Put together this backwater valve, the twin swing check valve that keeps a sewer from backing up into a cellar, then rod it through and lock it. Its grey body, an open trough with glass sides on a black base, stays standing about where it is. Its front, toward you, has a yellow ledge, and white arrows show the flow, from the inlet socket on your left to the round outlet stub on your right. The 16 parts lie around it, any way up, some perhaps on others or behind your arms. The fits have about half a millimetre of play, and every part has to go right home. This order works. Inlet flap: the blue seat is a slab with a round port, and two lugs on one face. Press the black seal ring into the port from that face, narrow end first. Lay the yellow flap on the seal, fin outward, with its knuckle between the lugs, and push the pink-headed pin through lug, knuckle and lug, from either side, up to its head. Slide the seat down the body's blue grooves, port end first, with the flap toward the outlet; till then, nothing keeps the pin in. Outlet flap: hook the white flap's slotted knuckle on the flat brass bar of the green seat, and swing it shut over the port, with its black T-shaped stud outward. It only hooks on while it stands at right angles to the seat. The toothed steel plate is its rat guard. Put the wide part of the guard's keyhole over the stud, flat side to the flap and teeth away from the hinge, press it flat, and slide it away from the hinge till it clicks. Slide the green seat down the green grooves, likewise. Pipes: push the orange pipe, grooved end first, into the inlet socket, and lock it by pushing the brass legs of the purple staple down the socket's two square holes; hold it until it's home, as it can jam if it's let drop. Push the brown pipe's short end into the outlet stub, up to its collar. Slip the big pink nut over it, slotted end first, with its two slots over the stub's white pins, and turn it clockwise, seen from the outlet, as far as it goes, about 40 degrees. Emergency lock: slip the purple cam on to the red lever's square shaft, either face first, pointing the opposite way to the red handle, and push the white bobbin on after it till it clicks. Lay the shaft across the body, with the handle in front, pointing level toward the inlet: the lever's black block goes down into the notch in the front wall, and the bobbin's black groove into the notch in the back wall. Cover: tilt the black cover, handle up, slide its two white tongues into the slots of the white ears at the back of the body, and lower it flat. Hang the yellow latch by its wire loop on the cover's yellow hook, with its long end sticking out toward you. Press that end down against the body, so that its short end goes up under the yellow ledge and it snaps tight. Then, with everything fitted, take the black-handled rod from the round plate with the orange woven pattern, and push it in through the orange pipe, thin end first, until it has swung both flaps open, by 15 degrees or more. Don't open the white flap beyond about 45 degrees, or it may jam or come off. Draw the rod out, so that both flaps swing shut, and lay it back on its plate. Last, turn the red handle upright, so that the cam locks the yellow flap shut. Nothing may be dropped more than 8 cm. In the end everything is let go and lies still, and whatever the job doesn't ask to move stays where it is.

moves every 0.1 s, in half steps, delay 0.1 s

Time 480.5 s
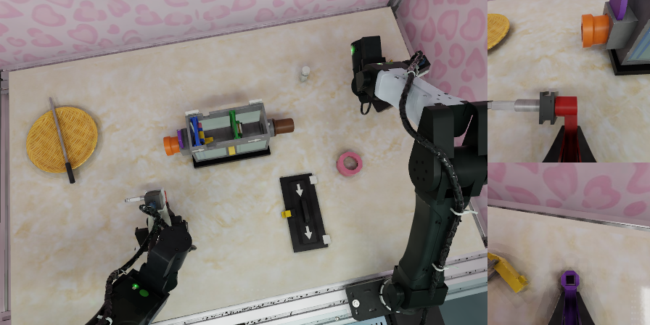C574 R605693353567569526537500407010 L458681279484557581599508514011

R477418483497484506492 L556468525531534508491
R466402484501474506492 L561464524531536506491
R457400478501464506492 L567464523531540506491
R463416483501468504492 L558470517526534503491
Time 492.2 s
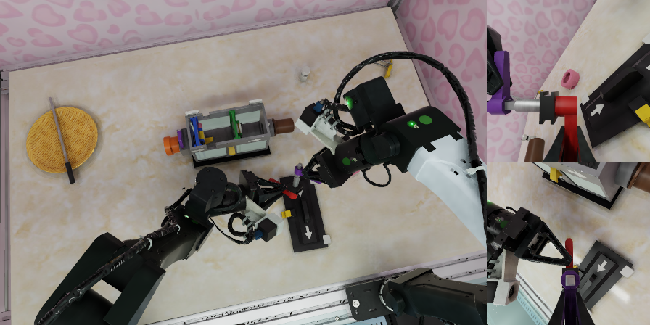C574 R535658288445583494566548557010 L527673284595524521492581442011

R499502496508500501492 L502492502
R498500498508500501492 L502494500
R498500498508500501492 L502494502
R498500498508500501492 L502494500
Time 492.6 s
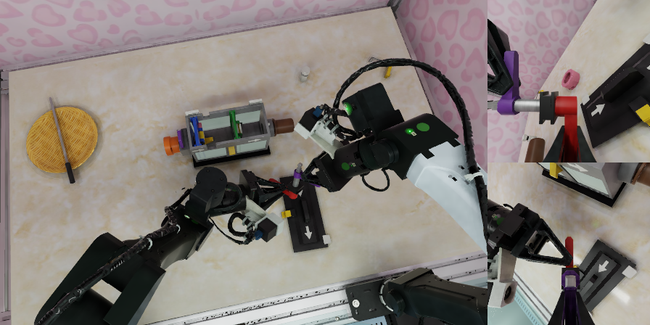C574 R535659286445583495566548558010 L527673284595523521492581442011

R498500498506500501492 L502494502
L502494502
L502494502
L502494500
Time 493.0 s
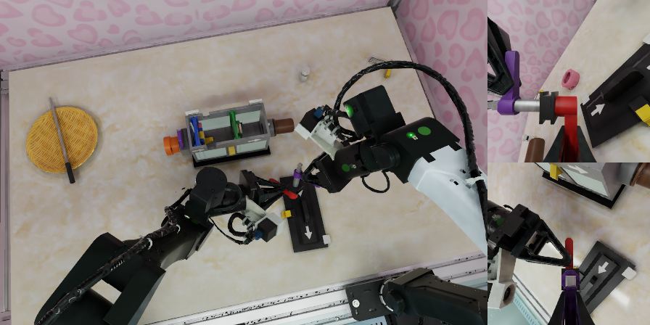C574 R535659286444583496566547558010 L527673284595524521492581442011

L502494500
L502494502
L500494502
L502494502
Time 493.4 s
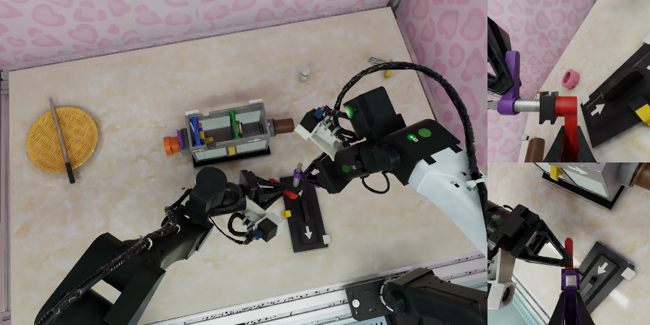C574 R535659286444583497566547559010 L527673284595524521492581442011

L502494500
L502494500
L502496502
L502496502
L502496500
R502500500500500500514 L502496500
R502500502500500500514 L502496500
R502500502500500500512 L500496502
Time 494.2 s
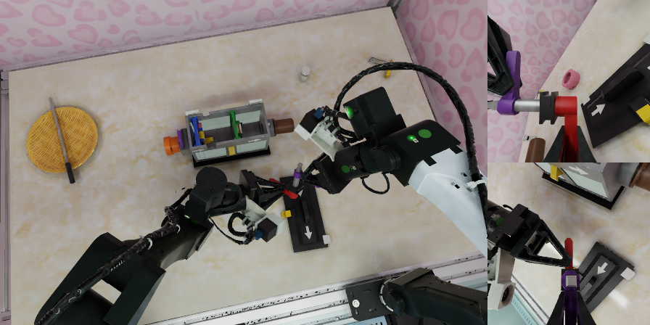C574 R535660286444583497566546559017 L527672285595522521493582444011

R502496509 L495512493495500505491
R502496511 L494524489491500506491
R502496511 L494524489491500506491
R506492511504504503500 L492524490491500506491
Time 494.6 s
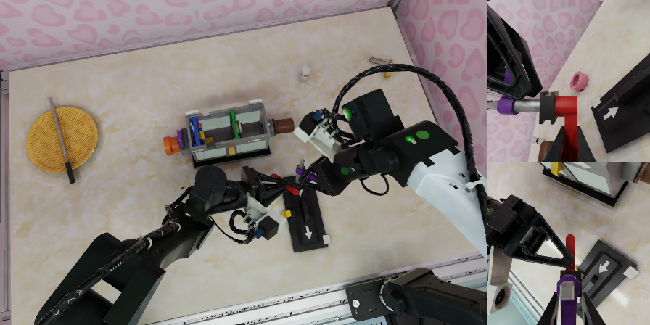C574 R535660285445583496566546559023 L528670286596519522495584446011

R508486512506504503500 L492522490491500506491
R513478508507504503500 L494518491493500505491
R519470510507504503500 L498512491
R533448508504502503500 L499502496
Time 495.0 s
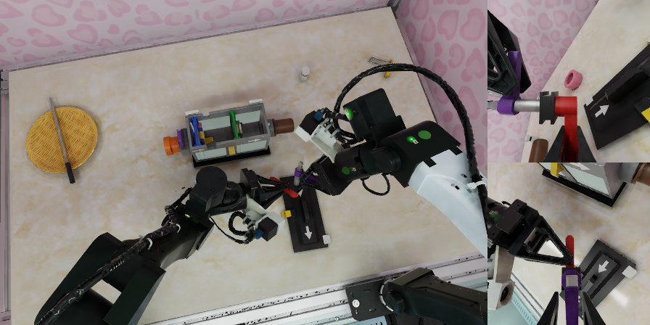C574 R535660286445583497566546559023 L527672285595522521493582443011

R542432506500498500500
R531440506
R516462499500494502500 L500496502
R506486489498494502500 L500496502
